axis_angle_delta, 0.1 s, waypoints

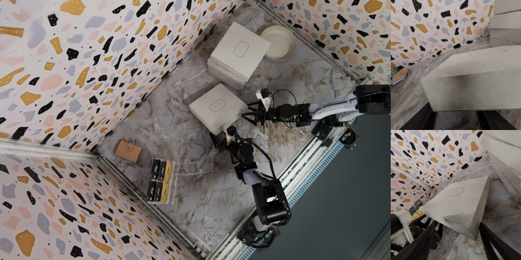R 347 -61 116, 86 40 -32, 12 -76 -64, 79. L 397 88 76, 96 -15 -25, -22 -93 -28, 57. Camera 367 282 1164, 10 -13 -99, -79 -62 0

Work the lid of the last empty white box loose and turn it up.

right position: 0.1 -0.1 0.6; rotation: 0.68 0.49 -0.56 24.9; gripper: 8.0
left position: 0.0 0.0 0.1; rotation: 0.07 0.94 0.34 0.4; gripper: 5.6
